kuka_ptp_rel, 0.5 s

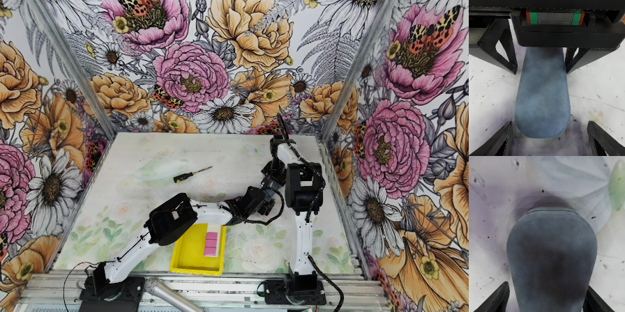R joints 3 132 103 -61 0 43, 441 -276 23, 2 1 -100, -64 -77 -1, 72. L joints -60 146 99 15 -17 -11, 368 -232 19, 66 -56 -51, -64 -77 2, 80. Camera -129 -93 895, 64 0 -77, 2 -100 1

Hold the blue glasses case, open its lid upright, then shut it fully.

R: PTP_REL {A1 -0.05, A2 0.24, A3 1.05, A4 -0.84, A5 0.01, A6 -0.01}
R: GRIP(72.7)
L: PTP_REL {A1 -0.01, A2 0.34, A3 0.49, A4 -0.20, A5 -0.04, A6 -0.05}
L: GRIP(80.3)
